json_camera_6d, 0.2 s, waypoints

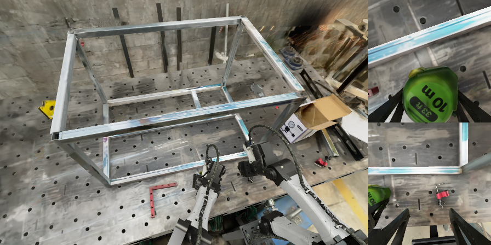R 287 200 851, -12 17 98, 98 -17 15, 73. L 101 282 903, 2 17 98, 99 10 -3, 78. Camera 954, 3 -55 -83
{"right": {"position": [0.287, 0.200, 0.851], "rotation": [-0.188, -0.971, 0.151, 0.975, -0.166, 0.147], "gripper": 0.073}, "left": {"position": [0.101, 0.282, 0.903], "rotation": [0.108, -0.979, 0.171, 0.994, 0.104, -0.035], "gripper": 0.078}}

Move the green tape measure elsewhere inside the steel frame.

{"right": {"position": [0.287, 0.200, 0.851], "rotation": [-0.187, -0.971, 0.151, 0.975, -0.165, 0.147], "gripper": 0.074}, "left": {"position": [0.100, 0.291, 0.917], "rotation": [0.110, -0.976, 0.188, 0.994, 0.106, -0.031], "gripper": 0.071}}
